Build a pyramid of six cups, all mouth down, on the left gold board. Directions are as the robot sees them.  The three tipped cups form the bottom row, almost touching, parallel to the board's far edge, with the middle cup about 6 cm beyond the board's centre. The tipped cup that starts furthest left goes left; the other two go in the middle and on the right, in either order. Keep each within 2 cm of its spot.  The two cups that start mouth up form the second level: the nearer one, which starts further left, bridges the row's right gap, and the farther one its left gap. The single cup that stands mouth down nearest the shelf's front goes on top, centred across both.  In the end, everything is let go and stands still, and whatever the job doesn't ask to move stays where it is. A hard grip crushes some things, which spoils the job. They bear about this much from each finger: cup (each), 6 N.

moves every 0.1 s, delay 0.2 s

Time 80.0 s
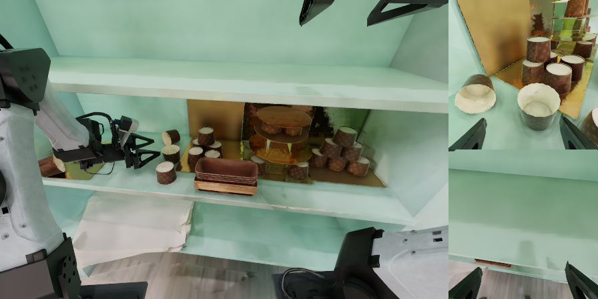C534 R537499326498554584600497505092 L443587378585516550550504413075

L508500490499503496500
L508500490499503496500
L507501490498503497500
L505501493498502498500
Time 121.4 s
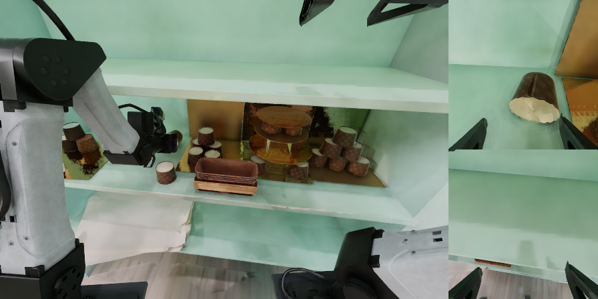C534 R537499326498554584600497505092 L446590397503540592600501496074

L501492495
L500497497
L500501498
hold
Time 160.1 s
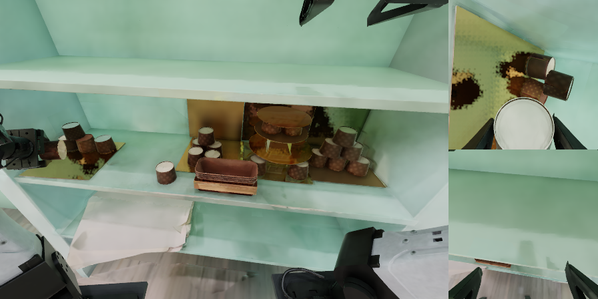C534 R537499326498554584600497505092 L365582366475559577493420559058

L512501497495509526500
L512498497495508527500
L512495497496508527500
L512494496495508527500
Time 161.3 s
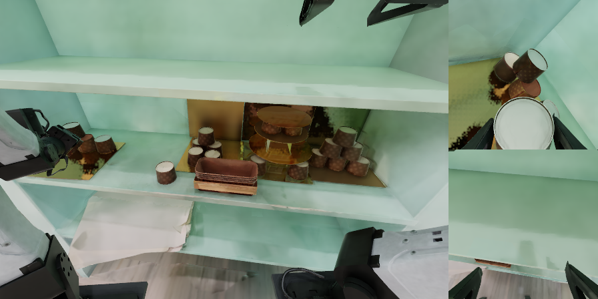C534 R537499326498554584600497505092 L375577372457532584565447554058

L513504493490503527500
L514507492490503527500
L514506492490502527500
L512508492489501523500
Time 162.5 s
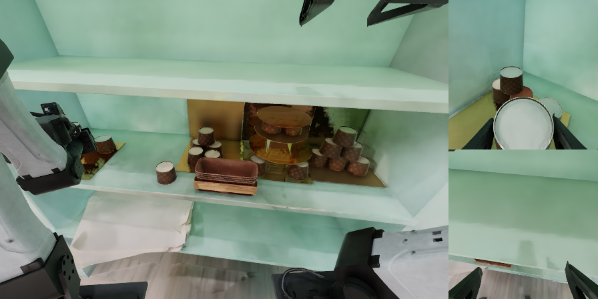C534 R537499326498554584600497505092 L384573374450512586586497550058

L503509492496499501500
L502506494
L501502496
L501499498
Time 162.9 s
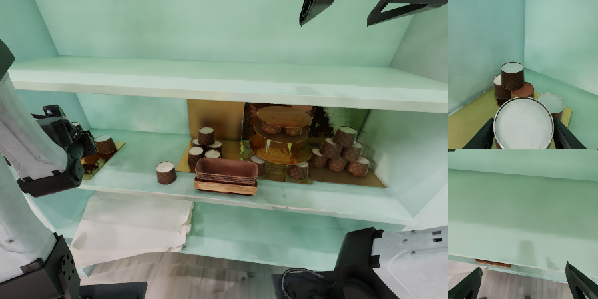C534 R537499326498554584600497505092 L384575372450515585586500551058

L500498499
L500497500
L500497500
L500497500
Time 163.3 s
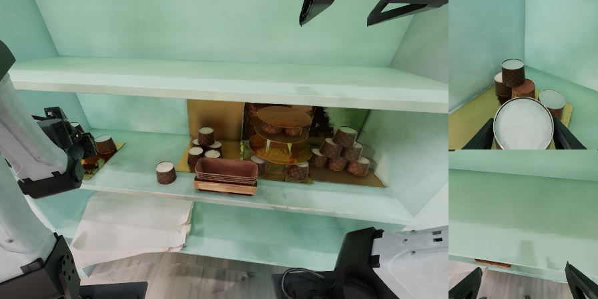C534 R537499326498554584600497505092 L385575372450515585586501551058

L500497500
L500497500
L500497500
L500497500
L500498500
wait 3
L496492513503501500500
L492485525505501501500
L491483529505501501500
L491492537
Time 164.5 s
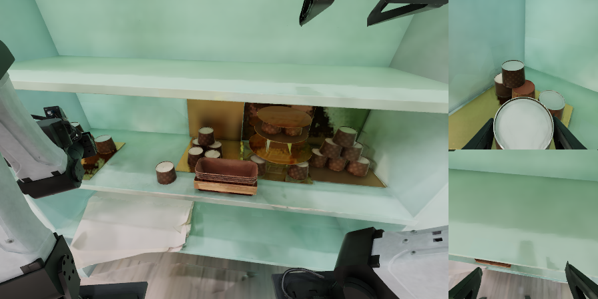C534 R537499326498554584600497505092 L384572374449512585586500551058

L491505541
L492508532
L493509529498499497500
L492512529497499497500
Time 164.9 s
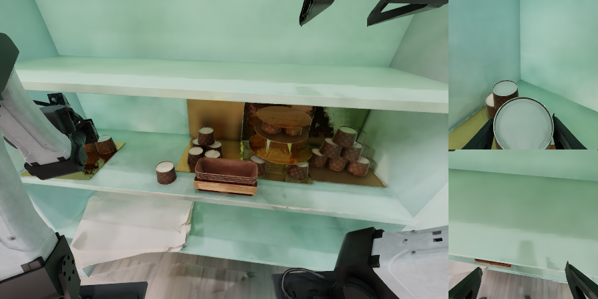C534 R537499326498554584600497505092 L382568385451509587587500549058

L493512525498499497500
L494515522499499497500
L493517520498499497500
L494518519498499497500
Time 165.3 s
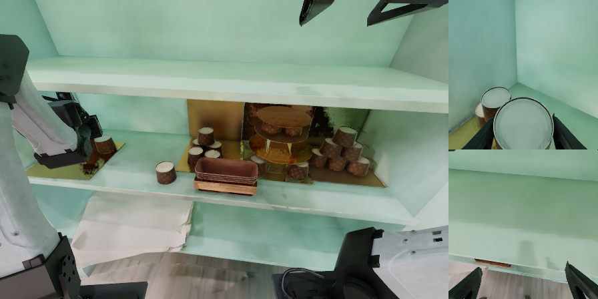C534 R537499326498554584600497505092 L380569391450511586587500550058

L495517516498499498500
L495517514
L495518512
L496515509
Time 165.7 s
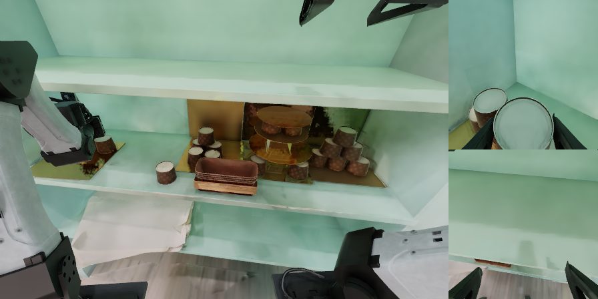C534 R537499326498554584600497505092 L379572395450512586586501550058

L497514508
L497513507499500498500
L497515507
L498512507
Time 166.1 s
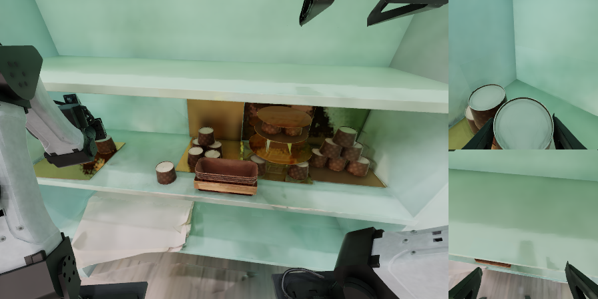C534 R537499326498554584600497505092 L379575395450514585586501551058

L498510507
L497508507
L497508507
L497509507
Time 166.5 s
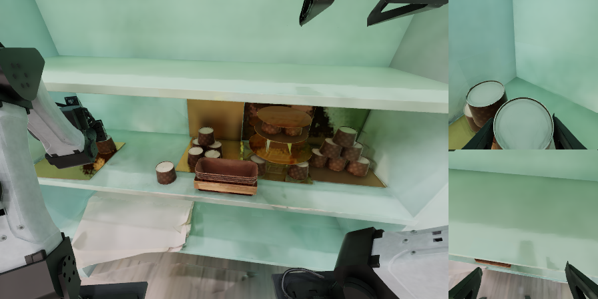C534 R537499326498554584600497505092 L379577395450515585586501551058

L498509505
L499505503
L499501503
L499500503
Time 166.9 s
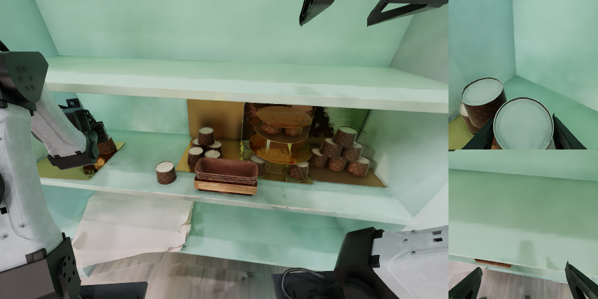C534 R537499326498554584600497505092 L379579397450516585586501551058

L499501503
L499501502
L500501501
hold
hold
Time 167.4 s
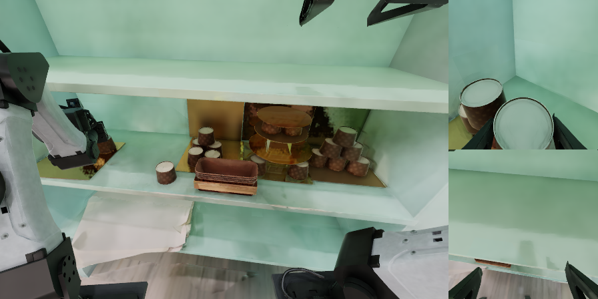C534 R537499326498554584600497505092 L378579397450515585586500551058

hold
L500500501501500500517
L500500501501500501517
L500501500500500500509
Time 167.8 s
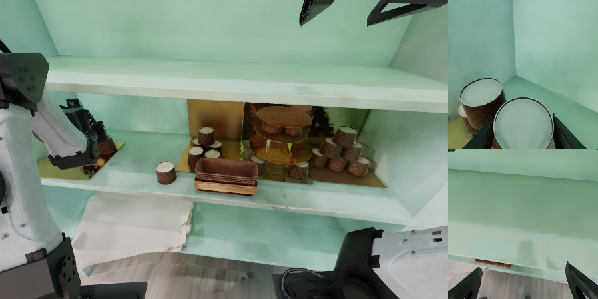C534 R537499326498554584600497505092 L378579397450515585586500551066

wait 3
L505492492501500501500
L509483484
L516481472
L521476464501501501500
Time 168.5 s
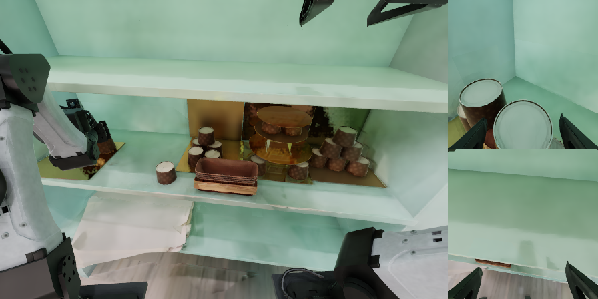C534 R537499326498554584600497505092 L379580396450515585586500551074

L527482464500507501500
L531491466499513501500
L535498473497520501500
L539501478497525501500
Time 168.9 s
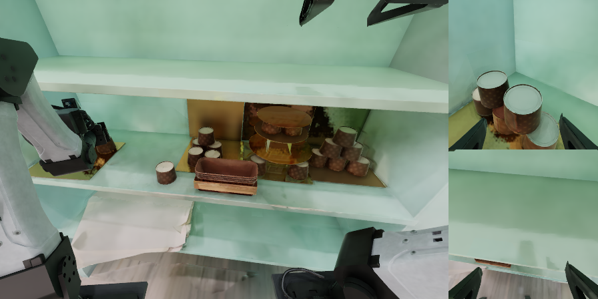C534 R537499326498554584600497505092 L386575385453516587588499547074

L539501480497528502500
L540503480497529502500
L542506480497531502500
L543508479498532501500
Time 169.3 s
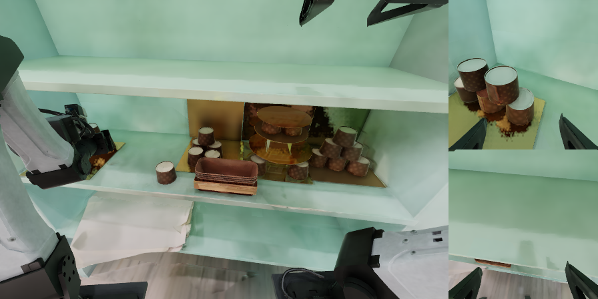C534 R537499326498554584600497505092 L397578379475521594597499526074

L544512477497532500500
L546514475498532500500
L548509473500532500500
L547504471501532500500
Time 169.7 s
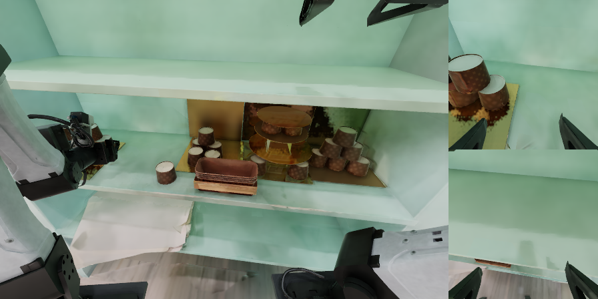C534 R537499326498554584600497505092 L407582374502525597600498498074

L547503469502532500500
L548503468503532500500
L548502466505532500500
L548502465506532499500
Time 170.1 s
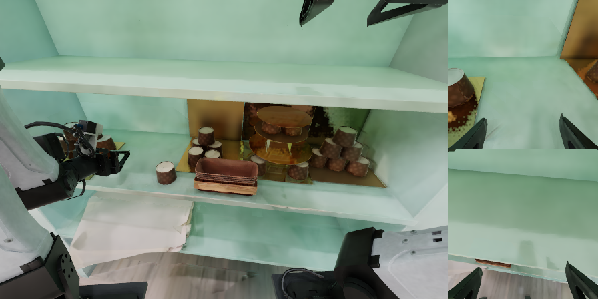C534 R537499326498554584600497505092 L419585367530525592595495470074

L548503464507532498500
L547505465506530497500
L537505471504523497500
L534504475504520498500
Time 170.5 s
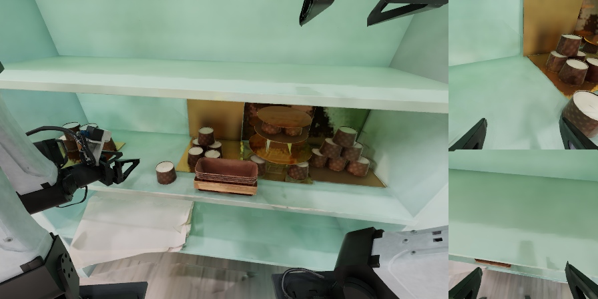C534 R537499326498554584600497505092 L431586359555520581583497444074

L531503479505518498500
L531504480504517498500
L527503481503515498500
L523502484503513499500
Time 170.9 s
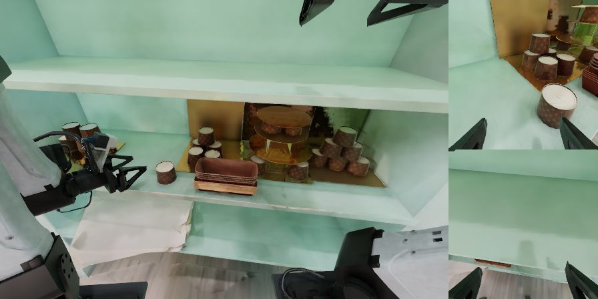C534 R537499326498554584600497505092 L439587355568516572573497432074

L520502487503511499500
L518501489504509499500
L516501490503508499500
L515501490501508498500
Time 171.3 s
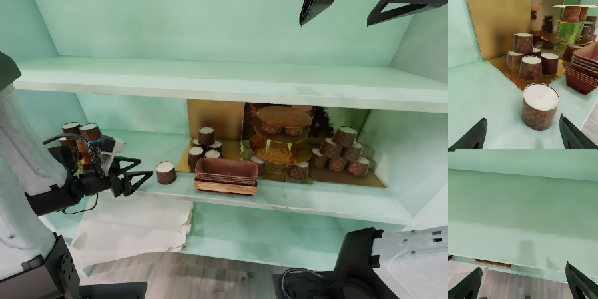C534 R537499326498554584600497505092 L444588353574515565566499425074

L515501490501508498500
L512501491501506499500
L508500493502505499500
L505499493502504499500
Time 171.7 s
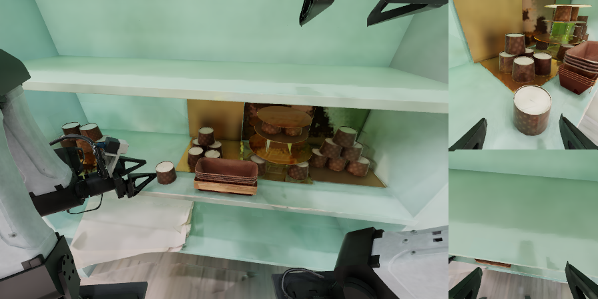C534 R537499326498554584600497505092 L447588352577514562563499422074

L505499493501503499500
L505498494502503499500
L505498494502503499500
L504499494501503499500
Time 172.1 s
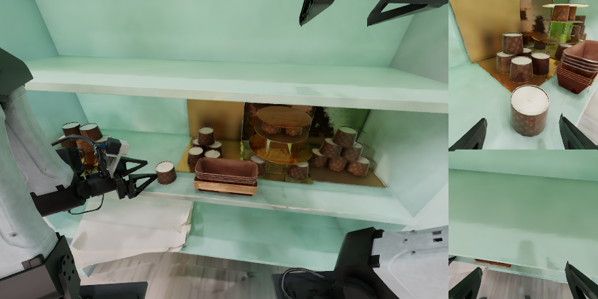C534 R537499326498554584600497505092 L447588352578514562562499422074

L504501494
L503501496
L502500497
L501501498
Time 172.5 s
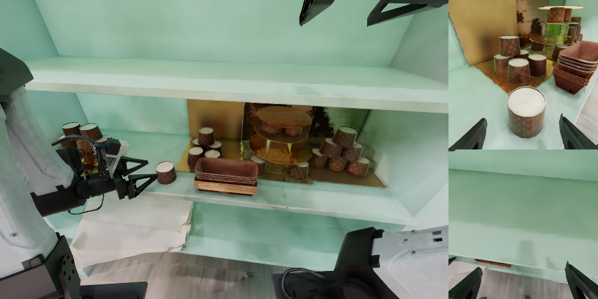C534 R537499326498554584600497505092 L448588351579512560560500420074

hold
hold
hold
L503503501499500500500
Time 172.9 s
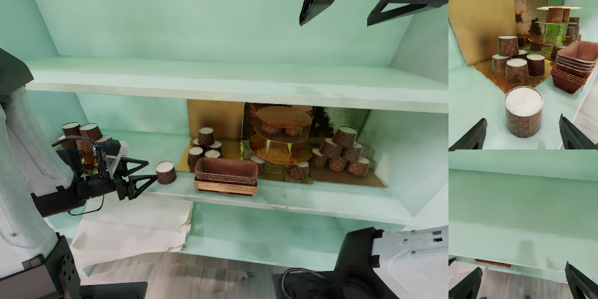C534 R537499326498554584600497505092 L448588351579512559560500420074

L506506503498500500500
L508507507
L506507511498498500500
L505507512497496499495
L504508512496495499495
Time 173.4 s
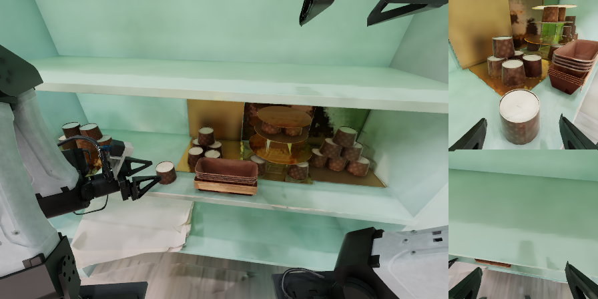C534 R537499326498554584600497505092 L451589351581511557557504418074

L504508511494495498500
L503508510494495498500
L501506509495495499500
L501507510495495499495
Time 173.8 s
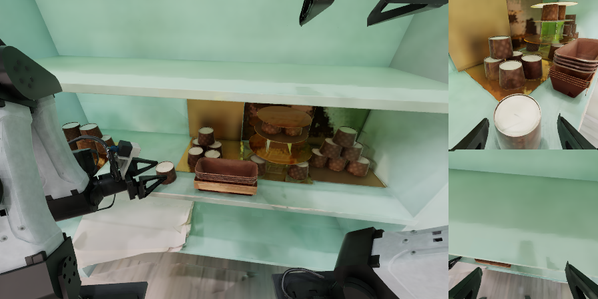C534 R537499326498554584600497505092 L455590353581511557557503418070

L501506510497496499495
L501506511497496499500
L498504510497496500495
L496502510498495500495
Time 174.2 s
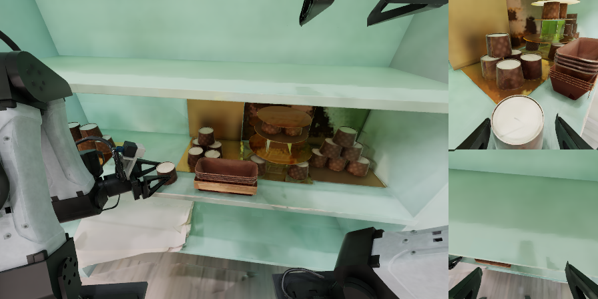C534 R537499326498554584600497505092 L457592353582512557557501418066

L495500510499496500500
L495500510500496500500
L495500509500496501500
L495501509499496501500
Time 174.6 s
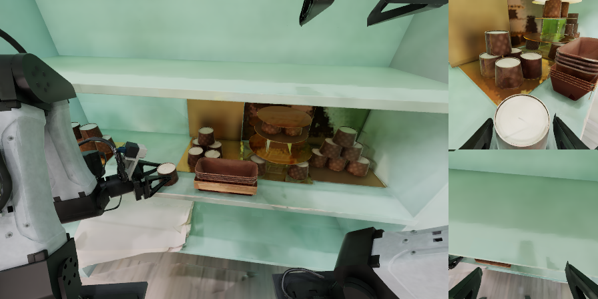C534 R537499326498554584600497505092 L457592354581512557558500418061

L496500508500497501500
L497499506
L498499504
L499499502
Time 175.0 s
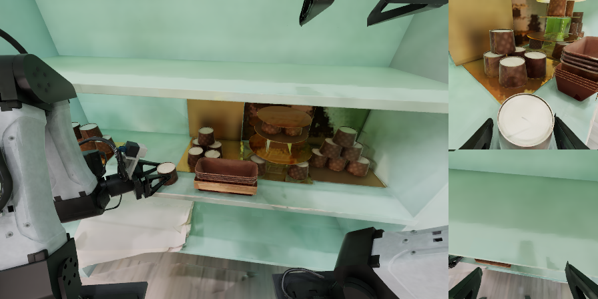C534 R537499326498554584600497505092 L456593356579513559560500420061

hold
hold
hold
L500499500500500500494
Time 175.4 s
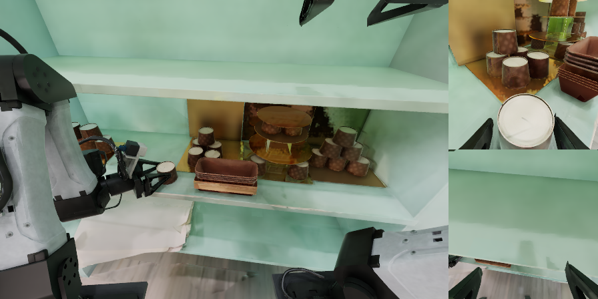C534 R537499326498554584600497505092 L456593356579513560560500420061

L500499500500500500494
hold
hold
hold
hold
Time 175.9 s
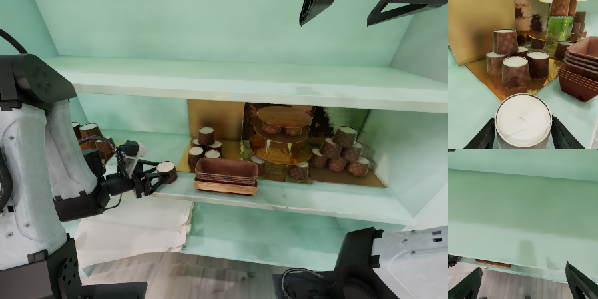C534 R537499326498554584600497505092 L456593356579513560560500420056

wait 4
L500490500502500500500
L500481501505500500500
L500473501505500499500
L500472498504501497500
L490470503504499497500
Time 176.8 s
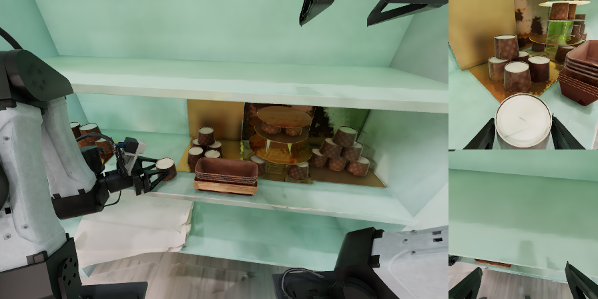C534 R537499326498554584600497505092 L455588357579511561561503421056

L480470507503497497500
L469474508502495497500
L461479509502493498500
L466487506500495498500
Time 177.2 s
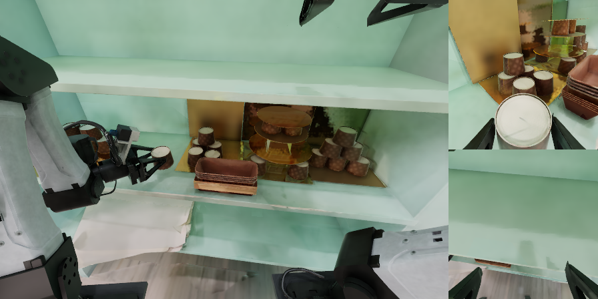C534 R537499326498554584600497505092 L451578360576507564564506423056

L466490505500495498500
L463490505501494499500
L458490506501493500500
L470492503501496500500
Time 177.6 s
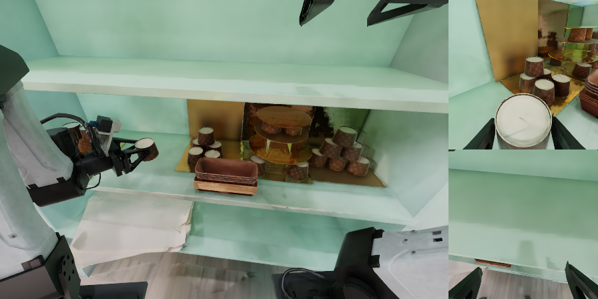C534 R537499326498554584600497505092 L438575363570506571571503430056

L470490503502496501500
L466492503502495501500
L457490505502492502500
L468492503503495503500
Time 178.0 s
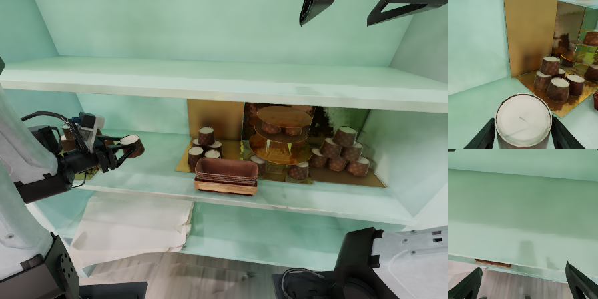C534 R537499326498554584600497505092 L427574365564507577577499436056

L469492502503495503500
L465491502503494503500
L456490503502492503500
L467492502502494503500
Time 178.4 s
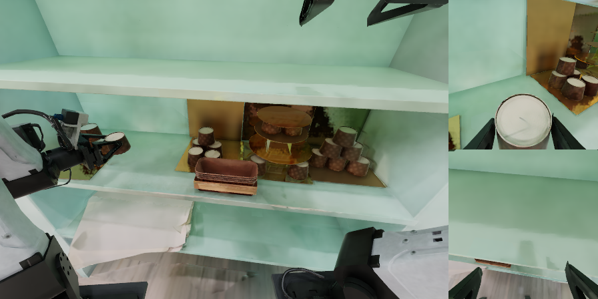C534 R537499326498554584600497505092 L416573367557507582582498443056

L467491501503494505500
L464490501502493504500
L455487501503490505500
L466488501503493505500
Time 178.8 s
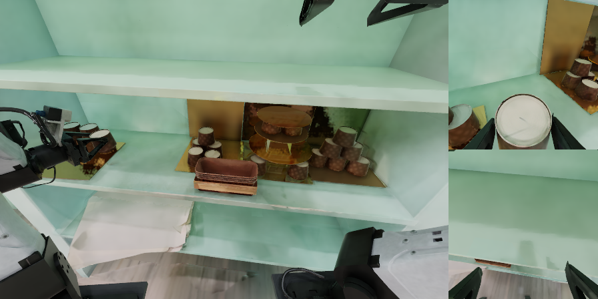C534 R537499326498554584600497505092 L405571368550509586586496450056

L465492500501492504500
L463493500500490504500
L461492499501490505500
L464493499501490505500
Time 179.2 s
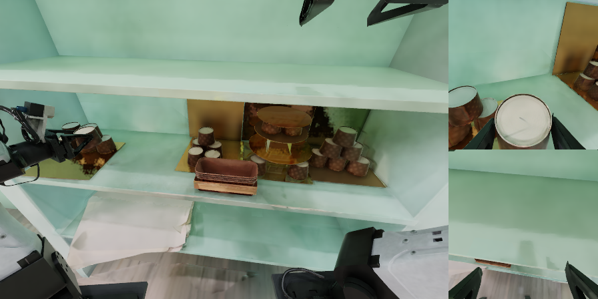C534 R537499326498554584600497505092 L394569368543510590590496457056

L468494499500492504500
L472495499500493503500
L475495499501493504500
L479496499501494504500
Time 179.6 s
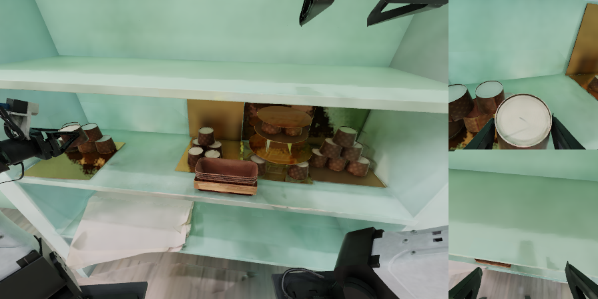C534 R537499326498554584600497505092 L385567368535512593594495465056

L481498499500495503500
L482497499500496503500
L482496499501496504500
L482496499501496504500
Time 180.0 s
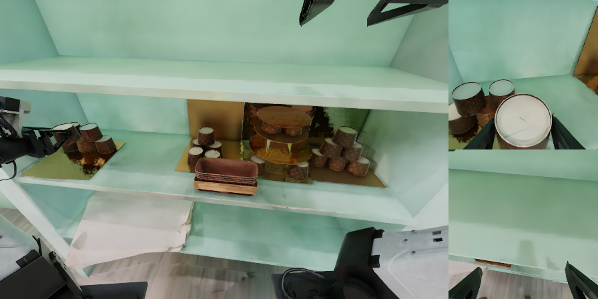C534 R537499326498554584600497505092 L381567368531513594595495469056

L483497499501496504500
L486498499501497503500
L489499499501498503500
L491500499501498503500
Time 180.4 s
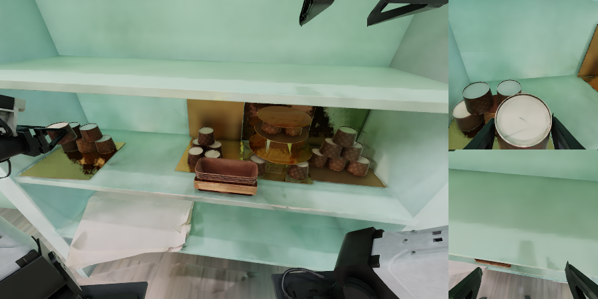C534 R537499326498554584600497505092 L378566369529513595596496471056

L492500499501498503500
L492500499501499503500
L492500498
L493501499
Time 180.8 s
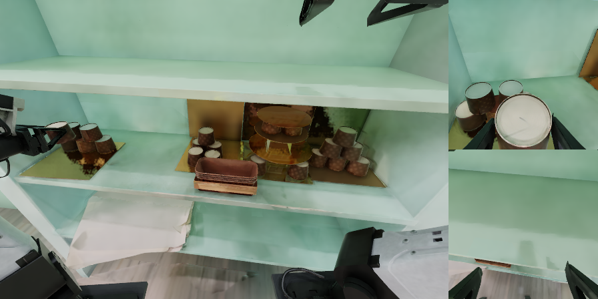C534 R537499326498554584600497505092 L378565369528513595596497472056

L497503499
L499504500
L500504500
L500504500
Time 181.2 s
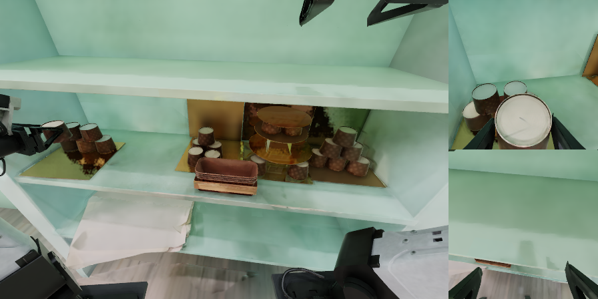C534 R537499326498554584600497505092 L376565368527513595596500473056

L500503500
hold
hold
hold
